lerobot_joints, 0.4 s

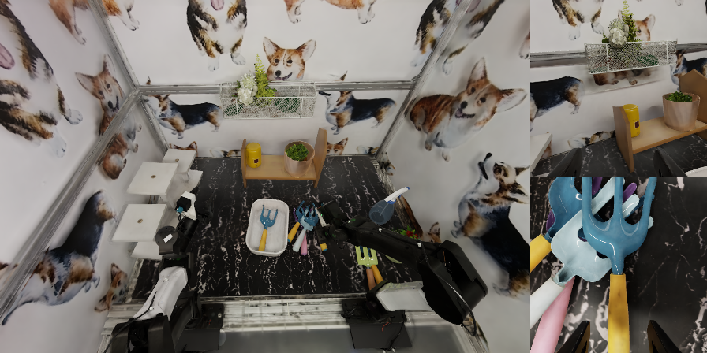R joints 29 78 40 -28 6 16, 264 -174 62, 40 8 -91, 21 -98 0, 48. L joints 7 55 14 56 27 0, 312 258 285, 91 -35 23, -34 -93 -10, 56. Camera -114 66 872, 64 -2 -76, -3 -100 0
{"right_j1.pos": 29.0, "right_j2.pos": 77.5, "right_j3.pos": 40.1, "right_j4.pos": -28.0, "right_j5.pos": 6.2, "right_j6.pos": 15.9, "right_grip.pos": 54, "left_j1.pos": 7.1, "left_j2.pos": 54.5, "left_j3.pos": 13.9, "left_j4.pos": 56.0, "left_j5.pos": 26.8, "left_j6.pos": -0.4, "left_grip.pos": 63}

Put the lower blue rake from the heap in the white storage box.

{"right_j1.pos": 26.7, "right_j2.pos": 87.3, "right_j3.pos": 44.8, "right_j4.pos": -28.0, "right_j5.pos": 3.3, "right_j6.pos": 13.5, "right_grip.pos": 47, "left_j1.pos": 7.1, "left_j2.pos": 54.5, "left_j3.pos": 13.9, "left_j4.pos": 56.0, "left_j5.pos": 26.8, "left_j6.pos": -0.4, "left_grip.pos": 62}
